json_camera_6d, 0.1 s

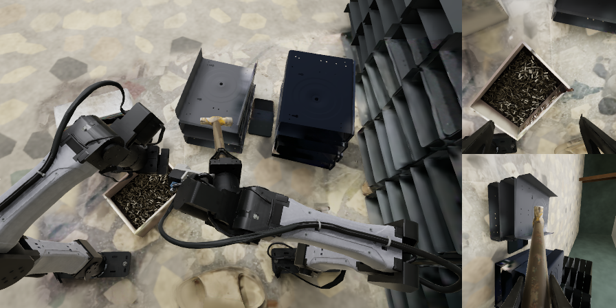R -22 7 618, -11 -60 79, 7 -80 -60, 25. L -217 27 696, 3 19 98, 100 2 -3, 90. Camera 875, 1 -40 -91
{"right": {"position": [-0.022, 0.007, 0.618], "rotation": [-0.991, 0.014, -0.130, 0.068, -0.799, -0.597], "gripper": 0.025}, "left": {"position": [-0.217, 0.027, 0.696], "rotation": [0.023, -0.982, 0.186, 0.999, 0.018, -0.032], "gripper": 0.090}}

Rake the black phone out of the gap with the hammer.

{"right": {"position": [-0.002, -0.030, 0.608], "rotation": [-0.943, -0.247, -0.222, 0.331, -0.756, -0.565], "gripper": 0.000}, "left": {"position": [-0.221, 0.026, 0.699], "rotation": [0.067, -0.983, 0.171, 0.998, 0.066, -0.012], "gripper": 0.091}}
